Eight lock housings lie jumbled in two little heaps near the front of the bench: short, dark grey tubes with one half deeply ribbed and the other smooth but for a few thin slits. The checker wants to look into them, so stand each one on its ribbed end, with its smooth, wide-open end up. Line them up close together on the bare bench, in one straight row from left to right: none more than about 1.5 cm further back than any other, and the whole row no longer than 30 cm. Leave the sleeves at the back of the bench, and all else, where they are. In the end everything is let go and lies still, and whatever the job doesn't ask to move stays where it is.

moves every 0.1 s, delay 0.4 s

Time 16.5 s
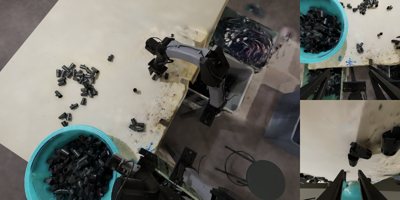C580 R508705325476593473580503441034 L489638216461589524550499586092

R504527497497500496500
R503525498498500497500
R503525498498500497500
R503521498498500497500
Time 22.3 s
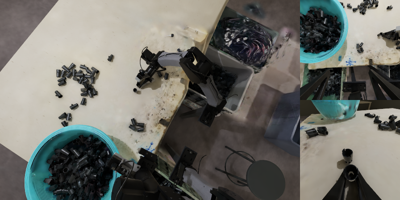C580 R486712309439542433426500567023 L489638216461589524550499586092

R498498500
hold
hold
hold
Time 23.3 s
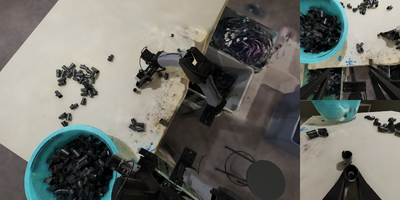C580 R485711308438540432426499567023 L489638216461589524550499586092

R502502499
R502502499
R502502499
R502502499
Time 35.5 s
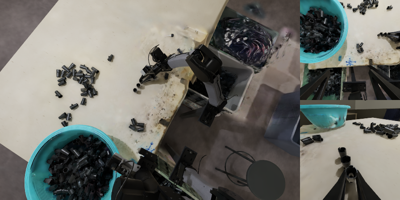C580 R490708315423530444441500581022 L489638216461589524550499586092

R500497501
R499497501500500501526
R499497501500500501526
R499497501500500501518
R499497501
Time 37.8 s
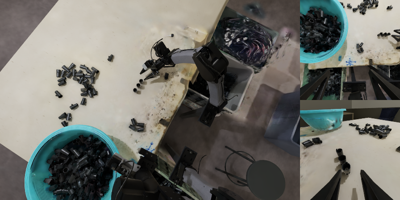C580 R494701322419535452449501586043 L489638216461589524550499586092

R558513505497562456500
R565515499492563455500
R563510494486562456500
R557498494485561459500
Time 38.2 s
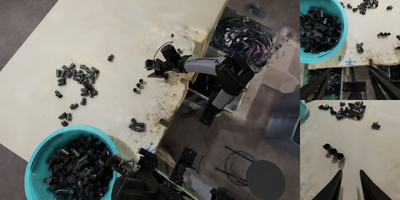C580 R502698326423564497497501600042 L489638216461589524550499586092

R550494493480560464500
R549504488474559464500
R548510485468557467500
R543507485465556472500
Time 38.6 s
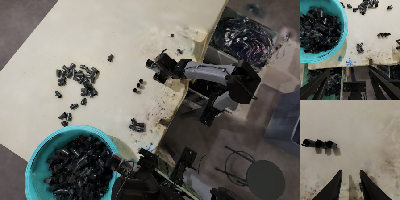C580 R512699323458589518549505587042 L489638216461589524550499586092

R539504490464555480500
R535503493464553485500
R531507497469544490500
R527510500475535494500
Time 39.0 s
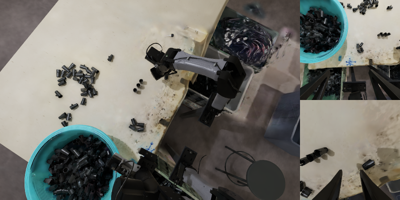C580 R516697323488599507588507547042 L489638216461589524550499586092

R527512498484520493500
R527514496491510492500
R524514490494503491500
R520513487495500490500
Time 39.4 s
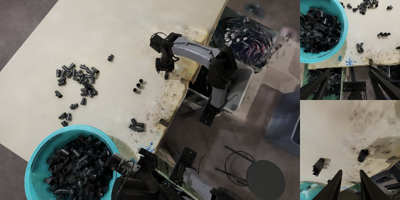C580 R522698327490598480599509495042 L489638216461589524550499586092

R515509489496499492500
R514508490497499492500
R514508490497499492500
R514508490497499492500
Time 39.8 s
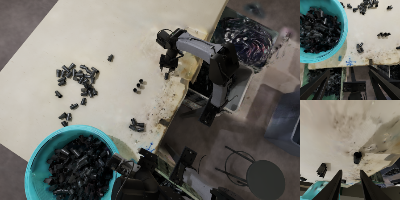C580 R527700330487596474598508480042 L489638216461589524550499586092

R513508491497499493500
R512506492497499493500
R509504494498499495500
R507502496499499496500
R504500498
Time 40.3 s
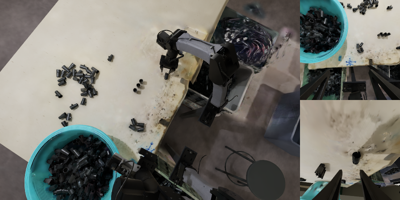C580 R527700329488596473598507480042 L489638216461589524550499586092

hold
hold
hold
hold
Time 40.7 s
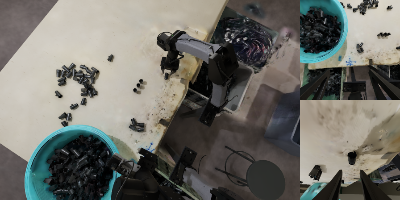C580 R530702327492595470598502480042 L489638216461589524550499586092

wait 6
R497504504501500501500
R495509506502501502500
R495513506502501502500
R495516507503501503500
R497518505502501502500
R497519505502501502500
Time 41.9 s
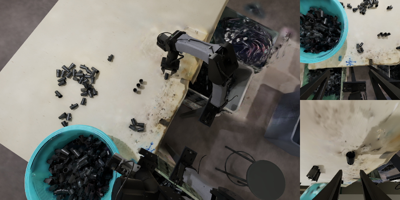C580 R530702327494595470598500480042 L489638216461589524550499586092

R497519505
R497519505502501502500
R499517503
R500515502501501501500
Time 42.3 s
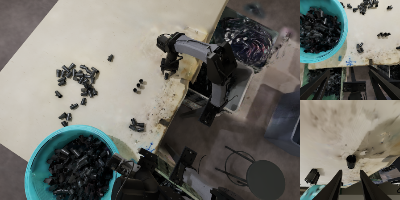C580 R530705327494595470598501480042 L489638216461589524550499586092

R500510502
R498507504
R498505504
R499505503
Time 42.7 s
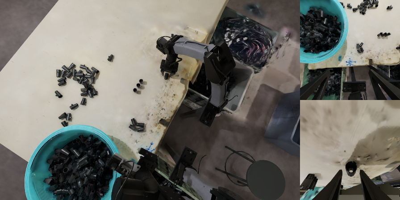C580 R530710327494595470598500480042 L489638216461589524550499586092

R499505503
R499505503
R499504503
R499502503
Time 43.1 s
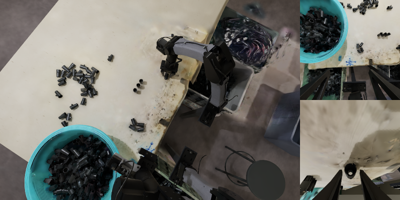C580 R530711327494595470598500480042 L489638216461589524550499586092

R500501502
hold
hold
hold
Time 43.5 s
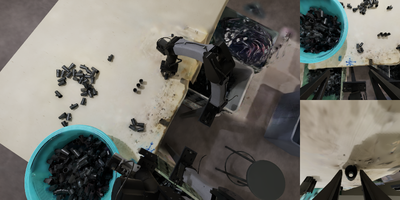C580 R530712327493595471598501480042 L489638216461589524550499586092

hold
R500500500499500500468
R500500500499500500468
R500500500499500500484
R500499500499500500489
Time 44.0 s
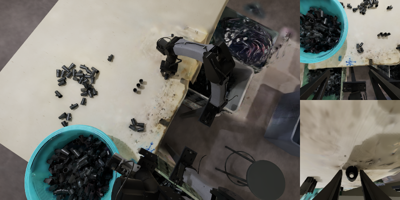C580 R530712327493596471598502480042 L489638216461589524550499586092

R500499499499500499489
R501498499499500499489
R503491501501498498490
R505484504503496498490
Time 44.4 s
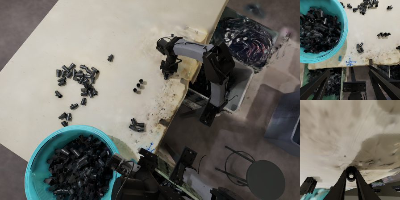C580 R530712327493596471598501480022 L489638216461589524550499586092

R499480511512483497490
R491476519523471498490
R477473522533456502490
R464470520539445506490
R451464519543440515490
R446461518544438522490
R446460513541438528490
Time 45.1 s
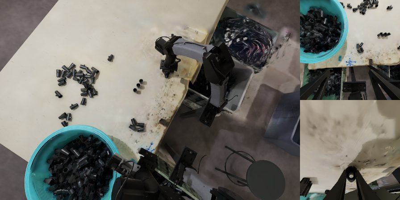C580 R530711329500598479600498494022 L489638216461589524550499586092

R442459511539437532490
R442457504536436538490
R439454497532434543490
R444454488526432547490
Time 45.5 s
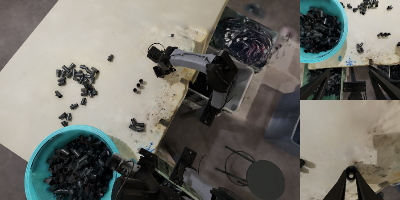C580 R521708328493599509587502550022 L489638216461589524550499586092

R448453484521432550490
R459456483513435551490
R467458478507436551490
R472467478500441548490
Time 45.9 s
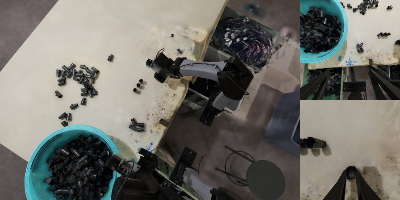C580 R513707324460590515543504590022 L489638216461589524550499586092

R477476479493445545490
R473474490492454540490
R474473496492462535490
R476477500496473527490
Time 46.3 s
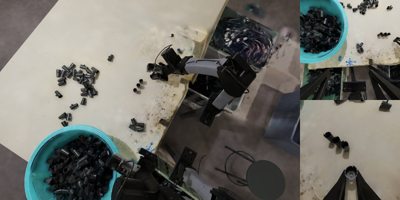C580 R507704321429568484487509599022 L489638216461589524550499586092

R479484501498481520490
R485493501500490514490
R486499503502495511490
R491499500501497508490
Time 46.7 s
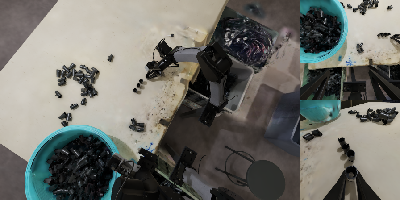C580 R499706322427545449446507584022 L489638216461589524550499586092

R492497500500498508490
R493497500501498507490
R494497500502498506490
R494497500502498505490
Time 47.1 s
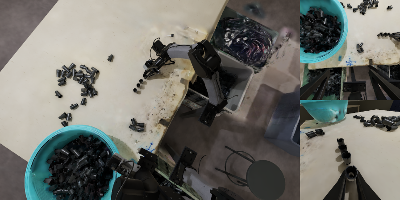C580 R496709324429539442438503578022 L489638216461589524550499586092

R494497500502498505490
R494497501502498505490
R495497501502498505490
R495497500502498504490
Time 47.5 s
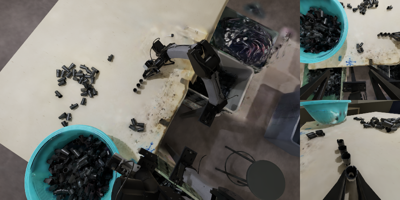C580 R495709324428537441438503578022 L489638216461589524550499586092

R496497500502499503490
R497497500
R497497500
R498497499
R499497500
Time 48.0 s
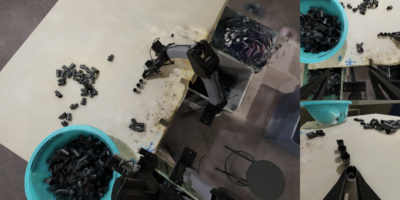C580 R495709324428535440437501577022 L489638216461589524550499586092

R500497500
R500497500
R500497500
R500497500
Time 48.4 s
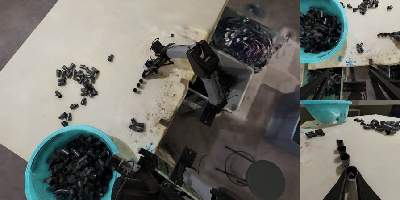C580 R494709324428535440436499577022 L489638216461589524550499586092

R500498500
R500498500
R500498500
R500498500
R500498500
R501498500500500500526
R500498500500500500526
R500498500500500500518
R500498500
R501498500
R501498500
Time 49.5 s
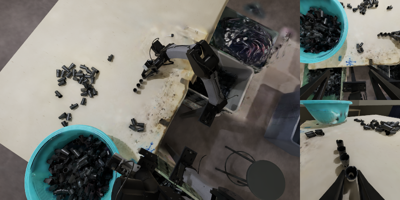C580 R494709324428535441436499577037 L489638216461589524550499586092

R503495500
R506492499499499499500
R508486501
R510481503
R509475508
R508471512
R508464520505505501500
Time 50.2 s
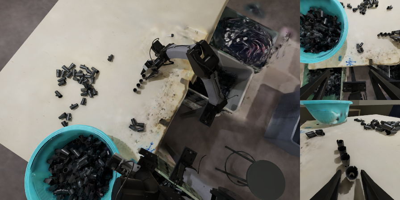C580 R494709323428535440436500577046 L489638216461589524550499586092

R509461526507508499500
R514457524509517495500
R521460521510525491500
R527471508508526489500
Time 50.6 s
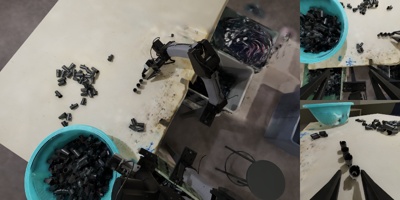C580 R496705324429535439435502576046 L489638216461589524550499586092

R526477504507525490500
R520490500504517492500
R518500497501511494500
R510504503501506497500
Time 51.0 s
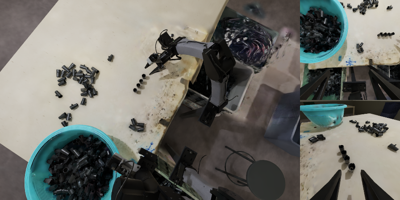C580 R502693327423542452446499584046 L489638216461589524550499586092

R507505505501504498500
R503500508502504499500
R503500508503503500500
R502500508503503500500
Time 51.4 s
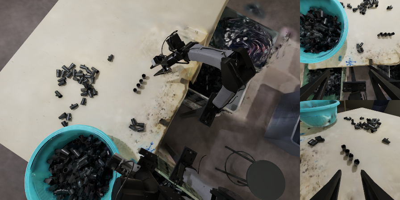C580 R508688323421549463458500591046 L489638216461589524550499586092

R502499507503503500500
R502499506502503500500
R501498504
R500498502
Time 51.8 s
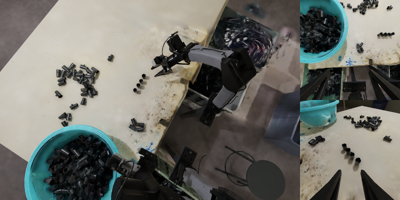C580 R509689323421550464459502591046 L489638216461589524550499586092

hold
hold
hold
hold
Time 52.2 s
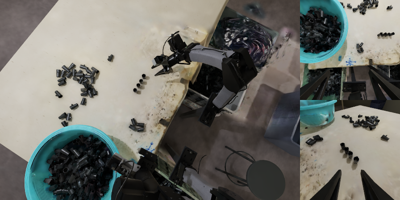C580 R510689325420550467462500592046 L489638216461589524550499586092

L501502507500513502460
L501505513500526504460
L504516517500544505460
L505526518500557505477
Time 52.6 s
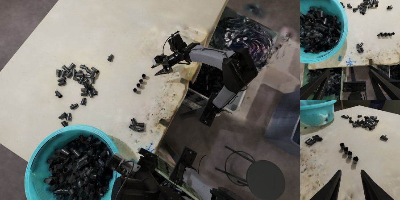C580 R510689325420550467462500593046 L489638216461589524550499586092

L505536516497564503487
L504541515494567501500
L501547512487567498500
L501550508481565496500
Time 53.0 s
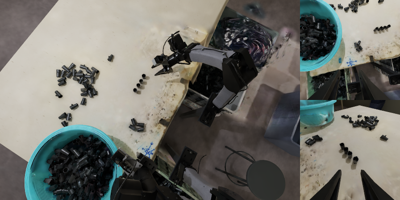C580 R510689325420550467462500593046 L490641218467589531569500572039

L499549509475562499500
L496544510471561504500
L489538514468558513500
L479536516468556519500
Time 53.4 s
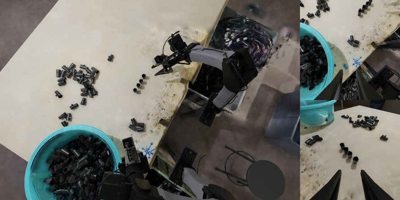C580 R510689325420550467462500593046 L487653220488592536598505520032

L473538524469552527500
L473544528470549531500
L481552529474544531500
L486552531479541531500
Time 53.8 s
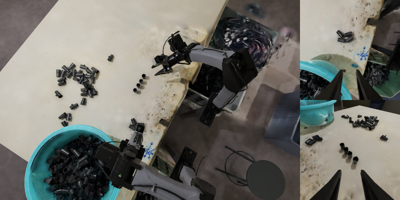C580 R510689325420550467462500593046 L485667226499599513591506459032

L495550520486530522500
L502544513492521514500
L504531503495511506500
L508525495494506500500
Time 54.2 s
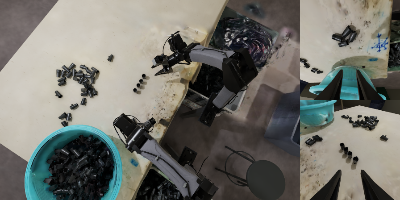C580 R510689325420550467462500593046 L482683237476597492556507418032

L506515495495503499500
L506511494495502499500
L505510495495502499500
L506509494494502498500
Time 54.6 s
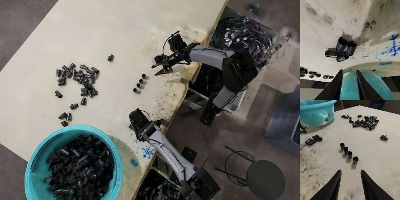C580 R510689325420550467462500593046 L485698240465593490537504407032

L506509494494502498500
L506509494494502498500
L505508494495502498500
L504505494496501499500
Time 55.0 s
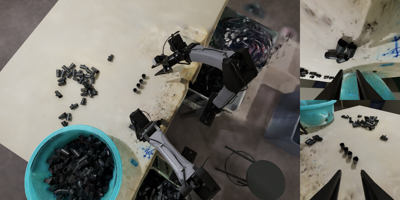C580 R510689325420550467462500593046 L485699240464593491536505407032

L502502496
L502501497
L502501498
L502501498
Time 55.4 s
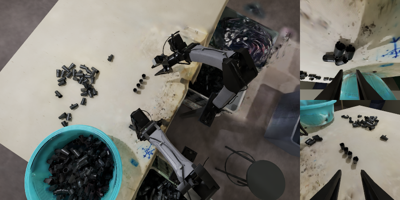C580 R510689325420550467462500593046 L486700239465593488535502406032

hold
hold
hold
L501504501
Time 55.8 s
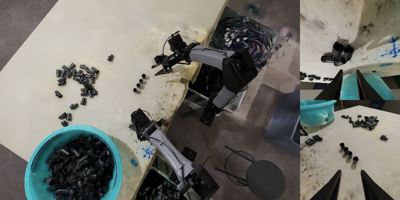C580 R510689325420550467462500593046 L486701239465593487535500406032

L501507504501500500500
L501511505
L499513506
L496513508504499502500
L494513509505499503500
L494512509505498503500
L494513509505498503500
L496513506503498502500
